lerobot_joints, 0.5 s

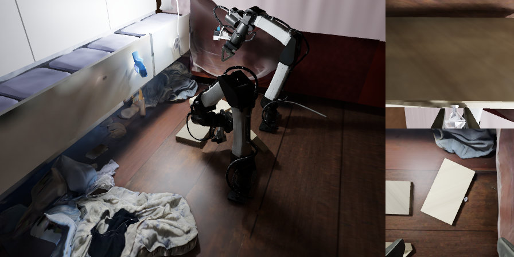R joints -12 76 98 -85 -5 -12, 269 -290 310, 47 -1 -88, 2 -100 2, 94. L joints -33 98 53 -68 69 -63, 98 -2 126, -63 -71 -32, 74 -67 4, 19. Camera -162 1102 851, 34 -76 -56, -91 -40 0
{"right_j1.pos": -12.0, "right_j2.pos": 76.0, "right_j3.pos": 98.5, "right_j4.pos": -84.9, "right_j5.pos": -5.2, "right_j6.pos": -12.0, "right_grip.pos": 100, "left_j1.pos": -33.0, "left_j2.pos": 98.2, "left_j3.pos": 52.8, "left_j4.pos": -67.8, "left_j5.pos": 69.3, "left_j6.pos": -63.3, "left_grip.pos": 20}

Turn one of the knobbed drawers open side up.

{"right_j1.pos": -12.0, "right_j2.pos": 76.0, "right_j3.pos": 98.5, "right_j4.pos": -84.9, "right_j5.pos": -5.2, "right_j6.pos": -12.0, "right_grip.pos": 100, "left_j1.pos": -32.0, "left_j2.pos": 100.3, "left_j3.pos": 51.1, "left_j4.pos": -67.9, "left_j5.pos": 71.3, "left_j6.pos": -62.0, "left_grip.pos": 0}
